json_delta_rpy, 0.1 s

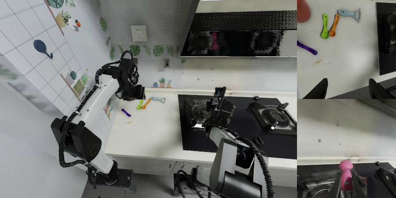R 392 -347 206, 93 -34 -11, -30 -91 29, 18. L 340 93 237, 32 -29 -90, -13 -96 26, 65. Camera -84 -16 718, 65 9 -75, 8 -100 -4

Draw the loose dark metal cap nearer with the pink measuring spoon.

{"right": {"position": {"x": 4.0, "y": -9.2, "z": -0.3}, "rotation": {"roll": 1.1, "pitch": 0.1, "yaw": -1.6}, "grip": 0.00}, "left": {"position": {"x": -1.3, "y": 6.8, "z": -0.2}, "rotation": {"roll": 1.2, "pitch": -1.3, "yaw": -0.5}, "grip": 0.72}}
